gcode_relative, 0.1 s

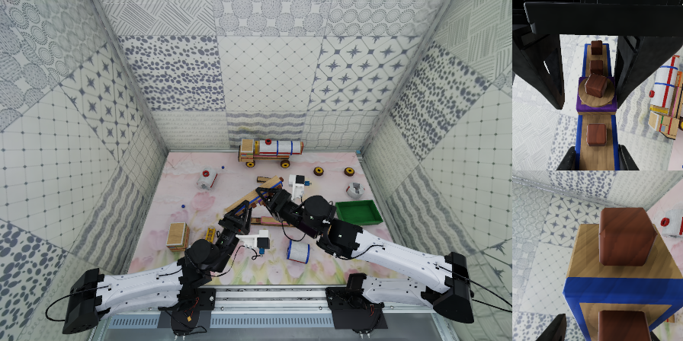R 231 35 350, 63 77 -8, 13 -20 -97, 50. L 202 83 326, 85 -47 22, 12 -23 -97, 31. Camera -112 59 894, 63 -1 -78, -1 -100 0

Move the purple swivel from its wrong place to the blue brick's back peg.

T1 G91 G1 X-0.2 Y-0.3 Z-0.1 A-0.1 B-0.1 C-0.1 S49.7
T2 G91 G1 X0.4 Y0.8 Z0.3 A0.0 B0.0 C0.0 S0.0
